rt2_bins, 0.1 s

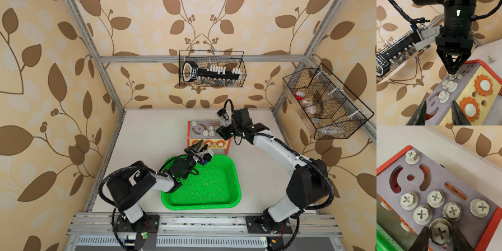R 412 -101 195, 56 45 -70, 62 -78 0, 30. L 313 -8 212, 80 -59 14, -35 -64 -68, 33. Camera -112 57 875, 63 2 -77, 1 -100 -1

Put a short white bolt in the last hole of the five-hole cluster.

0 127 129 127 128 128 128 255 128 128 128 128 128 128 163
